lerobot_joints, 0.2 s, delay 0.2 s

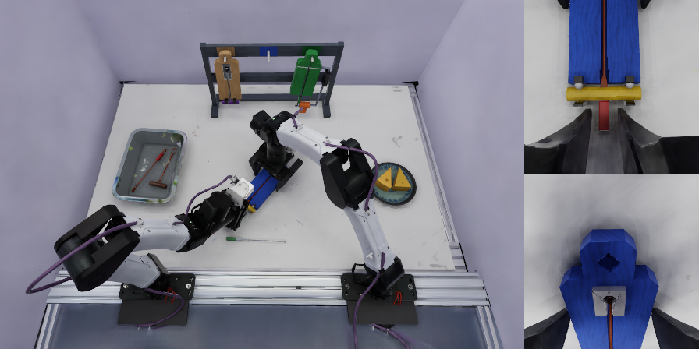R joints 38 134 110 -65 1 76, 329 -4 14, -1 0 -100, -62 -78 1, 85. L joints -48 79 17 27 -10 -6, 223 82 20, 64 -49 -59, -61 -79 0, 28. Camera -148 8 966, 46 1 -89, 0 -100 -1
{"right_j1.pos": 37.6, "right_j2.pos": 134.0, "right_j3.pos": 109.6, "right_j4.pos": -65.3, "right_j5.pos": 0.7, "right_j6.pos": 75.8, "right_grip.pos": 99, "left_j1.pos": -47.9, "left_j2.pos": 79.3, "left_j3.pos": 17.4, "left_j4.pos": 26.6, "left_j5.pos": -9.5, "left_j6.pos": -5.6, "left_grip.pos": 32}

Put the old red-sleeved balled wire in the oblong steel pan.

{"right_j1.pos": 37.4, "right_j2.pos": 133.8, "right_j3.pos": 109.9, "right_j4.pos": -65.1, "right_j5.pos": 0.9, "right_j6.pos": 75.8, "right_grip.pos": 95, "left_j1.pos": -47.9, "left_j2.pos": 79.3, "left_j3.pos": 17.4, "left_j4.pos": 26.6, "left_j5.pos": -9.5, "left_j6.pos": -5.3, "left_grip.pos": 29}
